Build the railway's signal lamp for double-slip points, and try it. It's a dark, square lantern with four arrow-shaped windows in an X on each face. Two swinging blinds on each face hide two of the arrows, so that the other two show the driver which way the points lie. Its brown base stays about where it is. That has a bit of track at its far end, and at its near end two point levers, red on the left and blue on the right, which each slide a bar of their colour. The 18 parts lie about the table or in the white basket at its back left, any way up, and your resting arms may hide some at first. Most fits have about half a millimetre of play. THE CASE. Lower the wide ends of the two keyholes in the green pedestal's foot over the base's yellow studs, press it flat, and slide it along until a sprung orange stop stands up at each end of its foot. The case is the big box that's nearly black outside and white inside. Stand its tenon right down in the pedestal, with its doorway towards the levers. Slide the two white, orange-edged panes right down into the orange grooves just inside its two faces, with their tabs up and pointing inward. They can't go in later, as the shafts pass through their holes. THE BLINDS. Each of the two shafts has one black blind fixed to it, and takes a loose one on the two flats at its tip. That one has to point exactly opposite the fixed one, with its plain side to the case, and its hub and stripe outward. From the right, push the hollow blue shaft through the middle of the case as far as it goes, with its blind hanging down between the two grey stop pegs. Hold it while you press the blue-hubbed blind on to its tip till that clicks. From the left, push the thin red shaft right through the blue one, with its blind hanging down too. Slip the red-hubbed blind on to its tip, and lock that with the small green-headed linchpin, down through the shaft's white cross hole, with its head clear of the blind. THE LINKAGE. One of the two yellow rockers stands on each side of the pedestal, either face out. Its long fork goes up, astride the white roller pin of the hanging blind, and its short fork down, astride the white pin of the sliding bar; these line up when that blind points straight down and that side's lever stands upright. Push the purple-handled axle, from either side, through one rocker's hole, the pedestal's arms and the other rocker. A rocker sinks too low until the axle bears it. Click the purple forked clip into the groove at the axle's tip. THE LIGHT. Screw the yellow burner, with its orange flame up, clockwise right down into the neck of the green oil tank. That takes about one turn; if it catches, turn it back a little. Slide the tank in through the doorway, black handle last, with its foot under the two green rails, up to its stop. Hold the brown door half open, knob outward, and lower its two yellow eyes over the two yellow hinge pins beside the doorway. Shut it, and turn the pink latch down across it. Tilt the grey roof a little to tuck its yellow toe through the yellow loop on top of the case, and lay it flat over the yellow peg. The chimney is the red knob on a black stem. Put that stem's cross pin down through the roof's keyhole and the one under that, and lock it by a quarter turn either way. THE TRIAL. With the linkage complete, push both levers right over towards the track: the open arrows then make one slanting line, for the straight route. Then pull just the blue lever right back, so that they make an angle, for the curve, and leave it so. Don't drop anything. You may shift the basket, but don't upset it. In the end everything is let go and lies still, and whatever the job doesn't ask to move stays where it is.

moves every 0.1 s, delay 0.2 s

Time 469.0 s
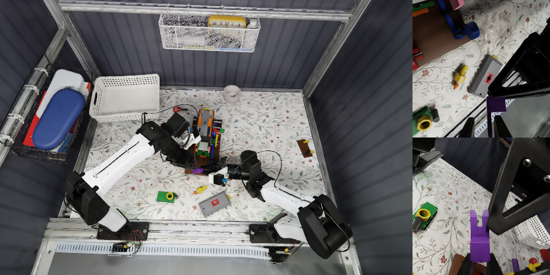C562 R502704324403518514500440580014 L494698325552584487574448457021

R501502501 L489488490496502500500
R501502501 L493493489495502500500
R501502501 L495494490496502499500
R501502501 L496493491496502499500
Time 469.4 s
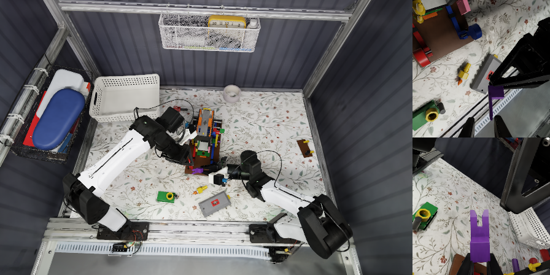C562 R502704324403518514500440580014 L491695325551585486574448458021

R500502501 L496492492497501498500
R500502501 L497492493497501498500
R500502501 L498494495
R500502501 L499495496
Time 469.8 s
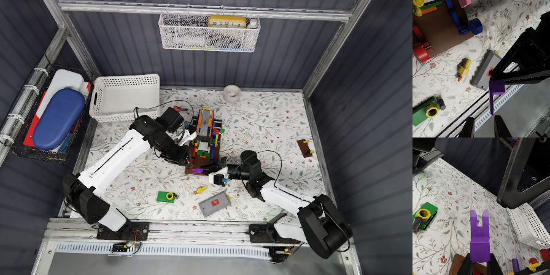C562 R502704324403518514500440580014 L490694324551585484574448458021

R500502501 L500496498
L500497499
L500498500
L500498501
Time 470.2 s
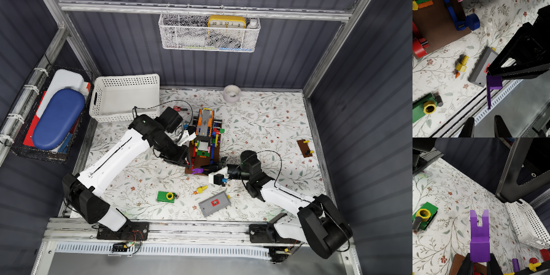C562 R502705324403519514500440580014 L490693323551584482573446459021

L500498501
L500498501
L500498501
hold
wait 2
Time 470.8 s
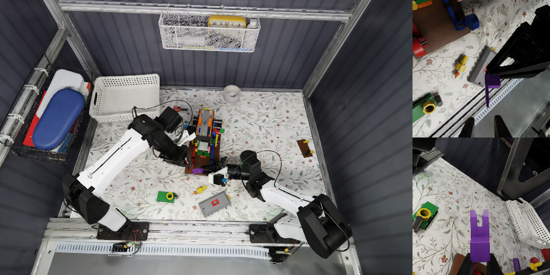C562 R502705324403519513499440580014 L490693323552584482573446458021

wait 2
R504500504493502502490 L496501507500497499500
R508500507485504504490 L492503513500494499500
R510500508478506507490 L492507518499487497505
R510499506475506509490 L494511517497482495505
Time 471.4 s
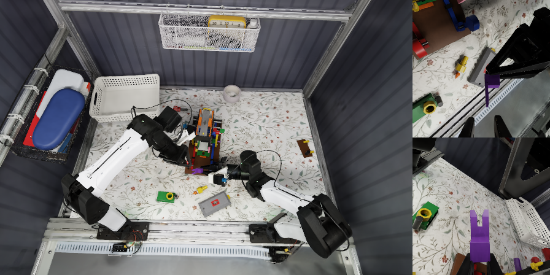C562 R502705325403519515501444583014 L489693325553584484574446460021

R509498503473505510490 L496515515495478494507
R509495503473504511490 L498516517494475493505
R509494504473505511490 L499515520495474492507
R509494503473505512490 L500515522495474492505
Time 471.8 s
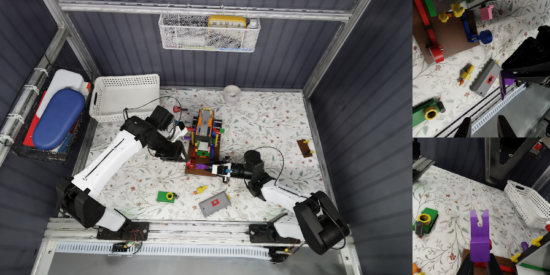C562 R506707328403516519513466593014 L486696330558581493578442476029

R509495503472505512490 L500515523496473492500
R510495503472505512490 L500515524496473492500
R510494504473505511490 L499515524496473492500
R510494504473504511490 L497515526496472492500
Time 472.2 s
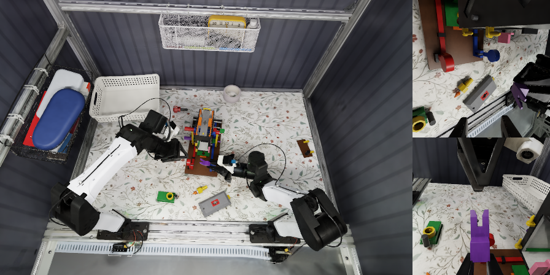C562 R509707331404512524524497597014 L485701335564576507576436501034

R509496504473504511490 L496515527496471493500
R509498504473505511490 L495516527497471493500
R509499504473505511490 L496515526497471493500
R509497505473505511490 L496515526497471494500
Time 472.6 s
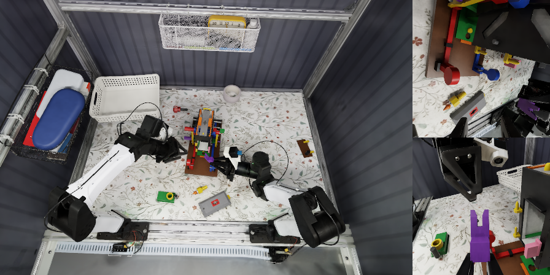C562 R512707333404509527529521593014 L484704340566573518570432521034

R509498506473506511490 L495515527497471494500
R509499506473506511490 L494515528498470493500
R509501506473506511490 L494516526498470493500
R509501508474507511490 L494515526498470493500
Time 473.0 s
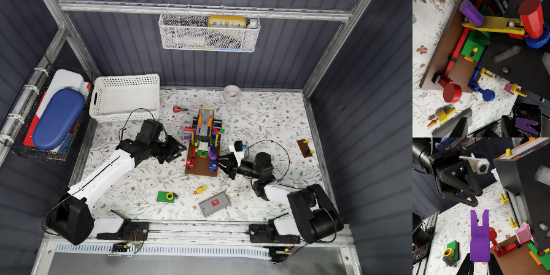C562 R515707335405508531531548582014 L483709346564570531558429540034

R508501508474507511490 L494513527498470493500
R508501508474507511490 L494514527498470493500
R508501509474508510490 L494517525497470493500
R508503510474508510490 L494522523496470493500
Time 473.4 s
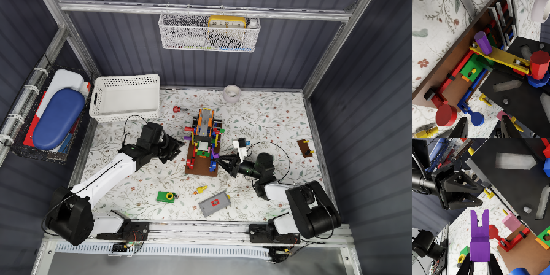C562 R517709338407508535530571564014 L481711353558567546540427556034

R508504510474508510490 L494525523495470494500
R507506510473508510490 L494525523495470494500
R507505510473508510490 L496527526497477496500
R506505511474509510490 L497530529498483497500
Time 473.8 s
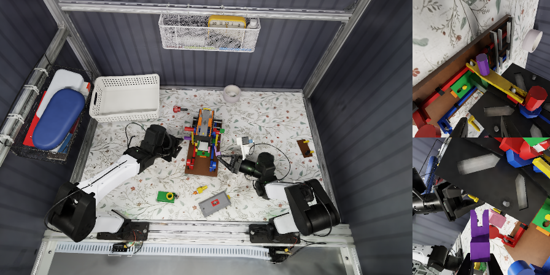C562 R519711341409510540527587540014 L480716359549566557519428567034

R506506512474509510490 L497525521499489499500
R505507512473509510490 L498516513501493500500
R505506513473509510490 L498505508502495500500
R504504513473509510490 L498503506502496500500
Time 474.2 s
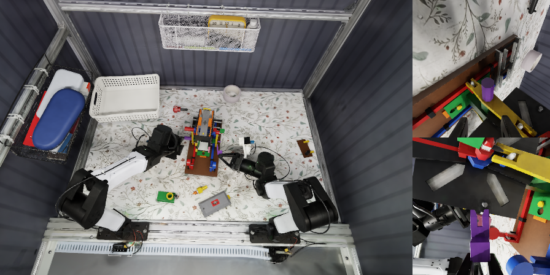C562 R521714343411513544520597514014 L481722364544567560511430571034

R504504514474509509490 L498506504501496501500
R504505515474509509490 L497507504501497501500
R504506515473509509490 L498507502
R503507514473508510490 L498509500
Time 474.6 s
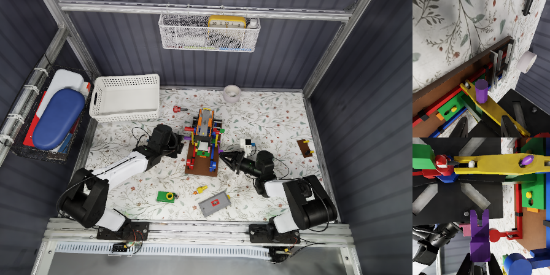C562 R522717346413518547511598483014 L481721366543565563508428569034

R502506514473508510490 L499508498
R502506514473508510490 L499506498
R499504513480507507490 L500503498
R497503511487505505490
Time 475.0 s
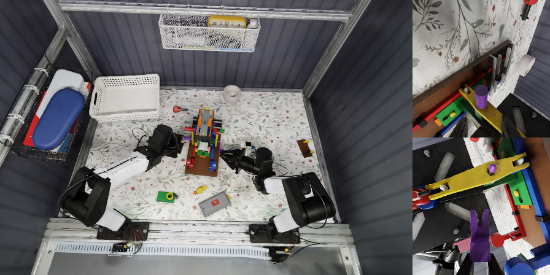C562 R522720349415522547500590457014 L480723366541566563508428569034

R495503510492503503490
R495501510495503503490
R493499509497502502490
R493497508
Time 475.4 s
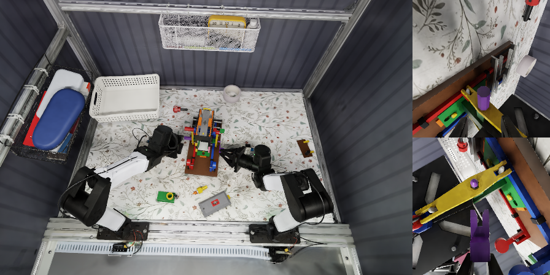C562 R522722352416526548496585447014 L480723366541566563508429569034

R494495506
R496495505
R497495504
R497494503
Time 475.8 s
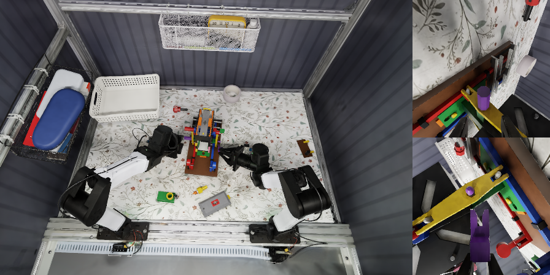C562 R521723353416526548495584446014 L480723366541566563508429570034

R497494503
R497493503
R497494503
R498494503
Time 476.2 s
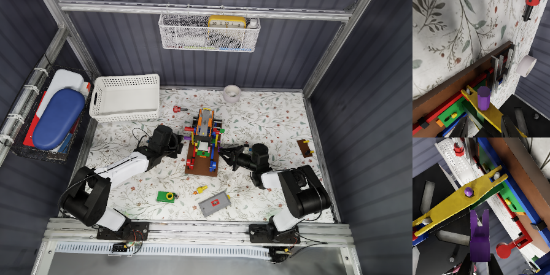C562 R521723353416526548495584446014 L480723366541566563508429570034

R499496502
R500497501
hold
hold
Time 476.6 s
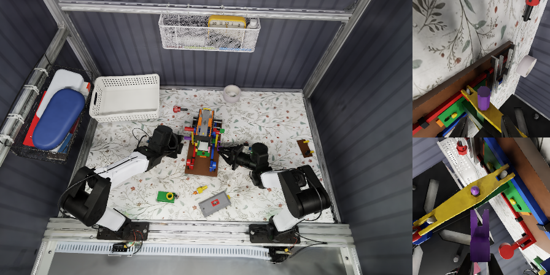C562 R520721354416525549494585447014 L480723366541566563508429570034

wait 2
L503505505499500500500
L506509509498500500500
L508511512
L508505514499499499500
L509496515502499497500
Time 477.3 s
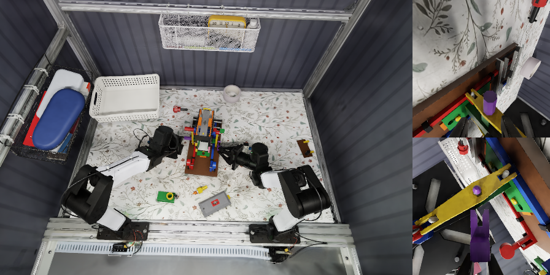C562 R520721354416525549494585447014 L480728366540569560510432572034

L509493516503499497500
L509495515503499497500
L509496514503499497500
L509496513503500497500
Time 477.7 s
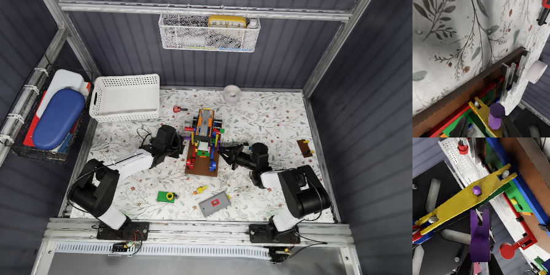C562 R520721354416525549494585447014 L482730368540570560509432573034

L509498512
L508498510
L507497507
L506495506
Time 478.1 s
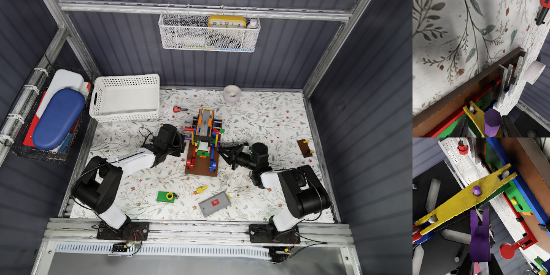C562 R520721354416525549494585447014 L483731370540569561509431572034

L505495505
L505495505
L505495505
L505495505
L504495504
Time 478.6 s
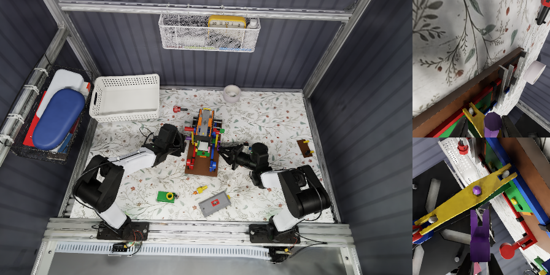C562 R520721354416525549494585447014 L483731371540568561508431572034

L502497502
hold
hold
hold
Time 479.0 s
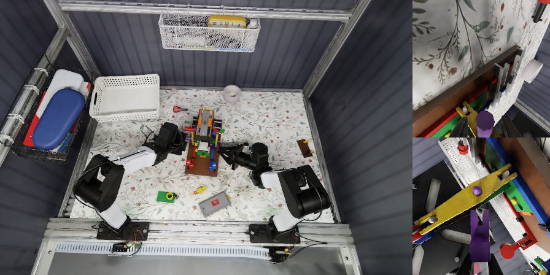C562 R520721354416525549494585447014 L484730372541567561508430571034

L501500500500500500481
L500500500500500500481
L500500500500500500474
L500501499500500501484
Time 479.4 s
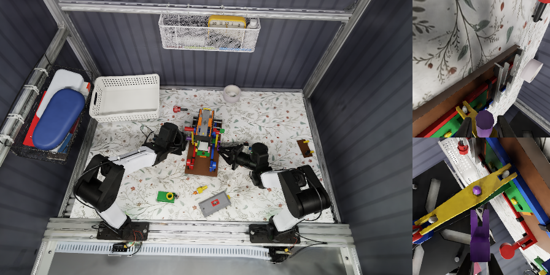C562 R520721354416525549494585447014 L484730372541567562508430571017

L500501499499500501485
L500501499499500501485
L500501499499500501485
hold
hold
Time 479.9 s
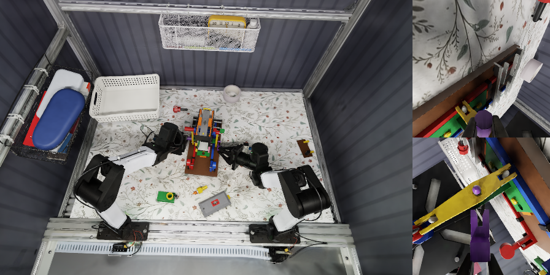C562 R520721354416525549494585447014 L484730372541567561508430571016

hold
hold
hold
hold
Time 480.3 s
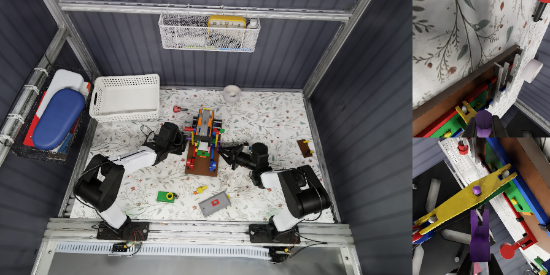C562 R520721354416525549494585448014 L484730372541568561508431572016

R498501502500502501490
R497501505501503501490
R498502506500503501490
R499504507
R500507507
R500507507
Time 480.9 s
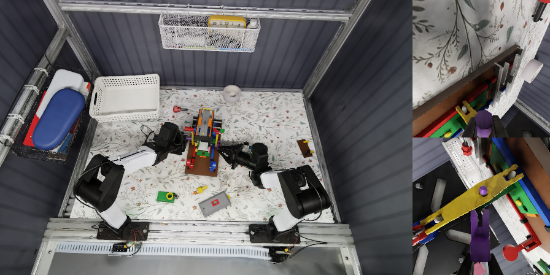C562 R520721355417523551493586449014 L484730372541568561508431572016

R500506508
R499505508
R499504507
R499504506
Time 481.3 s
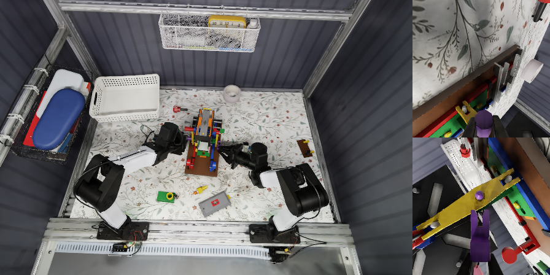C562 R520722356417524551493585448014 L484730372541568561508431572016

R499503505
R500503504
R500503504
R500503504
R500503504
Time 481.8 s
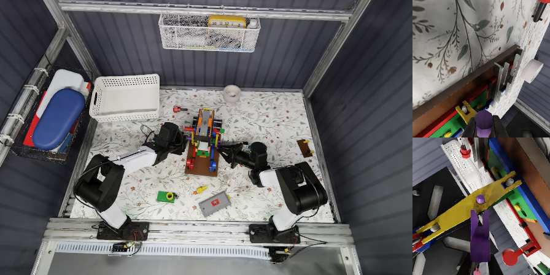C562 R520722356417524551493585448014 L484730372541568561508431572016

R500502502
hold
hold
R500501501
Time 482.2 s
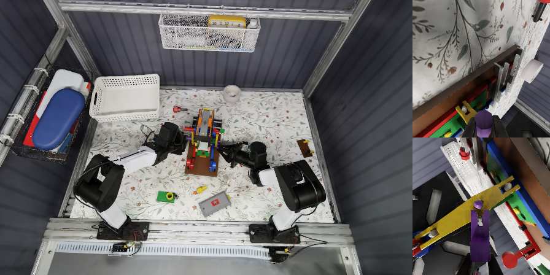C562 R520723357417524551492585448014 L484730372541568561508431572016

R500502502
R500503504
R500502504
R500502505
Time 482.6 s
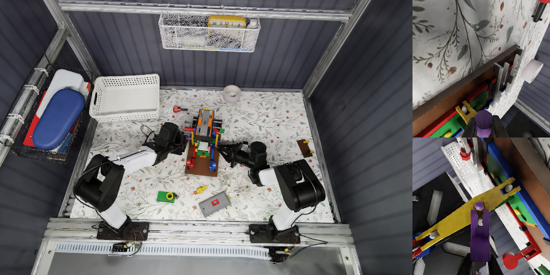C562 R520723358418524551492585448014 L484730372541568561508431571016

R500503506
R500503504
R500503504
R500503504
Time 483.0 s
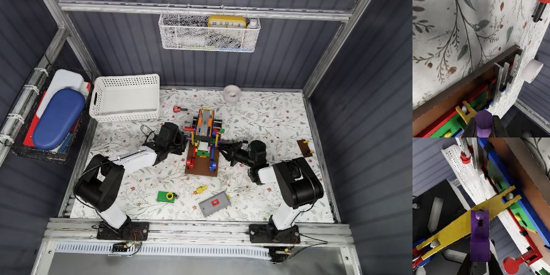C562 R520724360418524552492585448014 L484730372541568561508431571016

R500503504
R500502503
hold
hold
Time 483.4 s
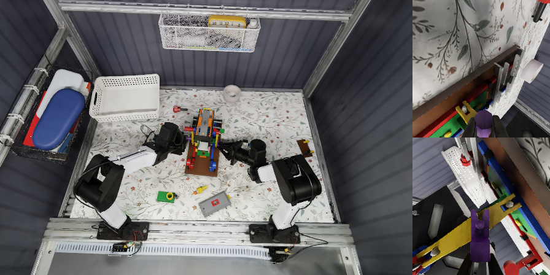C562 R521725361418524552491585447014 L484730372541568561508431572016

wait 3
R501501501501501499490
R503503503
R504504504500503498490
R505505505500504498490
R505504505499504498490
R505504505499504498490
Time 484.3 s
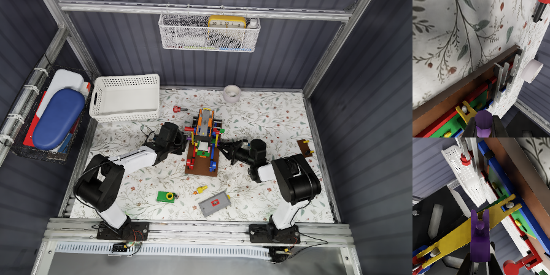C562 R521725361417523551492585448014 L484730372541568561508431572016

R505504505499504498490
R505504505499504498490
R505504504499504498490
R504504504499504498490
R504504504499504498490
R504504504499504498490
R504504504499504498490
R505503503499503499490
R505502502499502499490
R506501501499501500490
R506500499500500500490
R506500499
R505500499
R500500500
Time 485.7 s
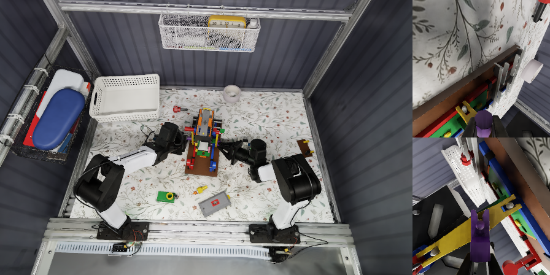C562 R521725361417524551492585448014 L484730372541568561508431572016

hold
R500500499
R500499499
hold
R500499499500500500514
R500499499500500500509
R500499499500500500507
R496496494501496501500
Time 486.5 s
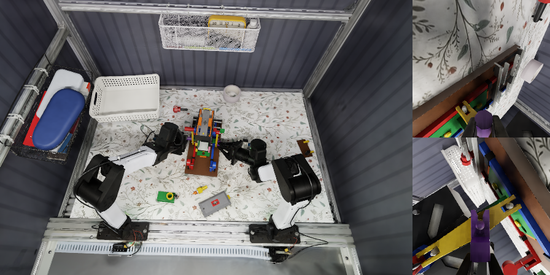C562 R522726363420525554492585448024 L484730372541568561508431572016

R494494492501495502500
R494494492501495502500
R494495493501495502500
R496495494501496502500
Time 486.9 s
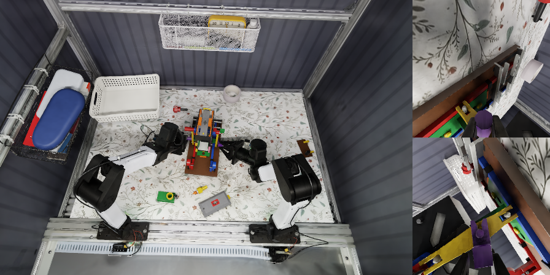C562 R523726363420526555492585448023 L484730372541568561508431571016

R497496496501497502500
R498496497
R499497498
hold
